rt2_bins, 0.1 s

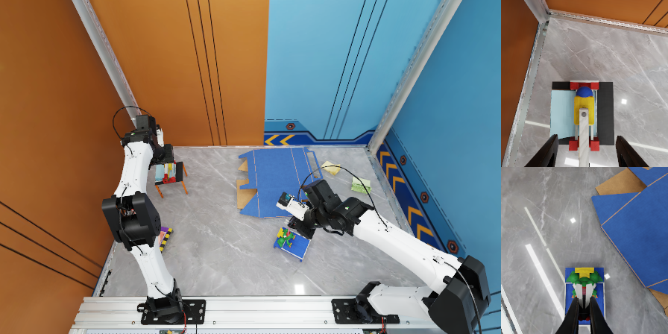R 229 -81 158, 27 49 -83, 87 -50 -2, 12. L 486 398 203, 49 8 -87, 16 -99 0, 55. Camera -135 49 875, 65 1 -76, 0 -100 -1

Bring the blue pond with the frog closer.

0 128 128 128 128 129 129 255 128 128 128 128 128 128 103
